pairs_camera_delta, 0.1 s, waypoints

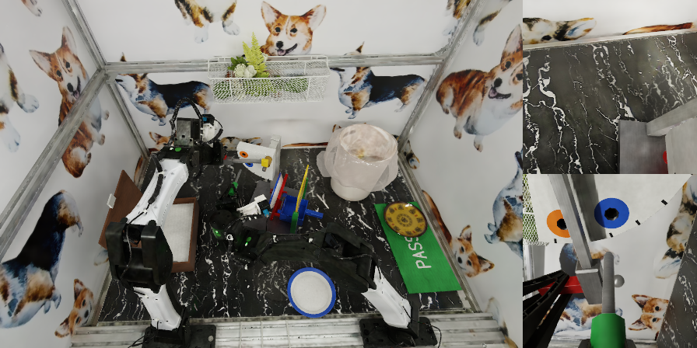R -89 50 837, -1 -74 67, 15 66 73, 18. L -129 -70 876, 39 -13 91, 92 4 -39, 15. Camera 894, -1 -63 -77

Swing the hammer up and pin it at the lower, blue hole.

R: position x=+8 y=-5 z=+4 rotation rx=+0.0 ry=+0.4 rz=+0.5 grip=-18 | L: rotation rx=+0.2 ry=+0.1 rz=+0.2 grip=-15
